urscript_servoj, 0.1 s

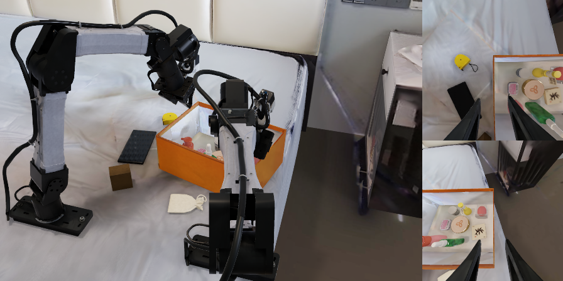R joints 16 35 35 -46 23 23, 218 -235 174, 72 -20 -66, -28 -96 -2, 37. L joints -33 104 88 -51 -7 -17, 377 17 153, 40 -10 -91, -23 -97 0, 41. Camera -589 -366 787, 77 24 -60, 29 -96 -1
servoj([0.2792, 0.6169, 0.6136, -0.8063, 0.4034, 0.4086]) # right
rq_move(153) # right
servoj([-0.5683, 1.8181, 1.5439, -0.8933, -0.1227, -0.3027]) # left
rq_move(141) # left

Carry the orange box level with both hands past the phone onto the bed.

servoj([0.2281, 0.6204, 0.4956, -0.6825, 0.3613, 0.3592]) # right
rq_move(155) # right
servoj([-0.5585, 1.8667, 1.4843, -0.7977, -0.1204, -0.2835]) # left
rq_move(143) # left
